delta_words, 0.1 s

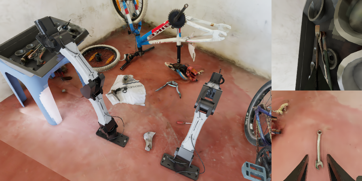R 544 939 887, 40 72 56, 81 1 -58, 45. L -473 494 829, -60 41 69, 49 87 -9, 4. Camera 983, 0 72 69, 100 1 0

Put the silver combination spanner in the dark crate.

R right 2 up 2 tipright 1 L left 1 near 1 tipaway 0 close 4
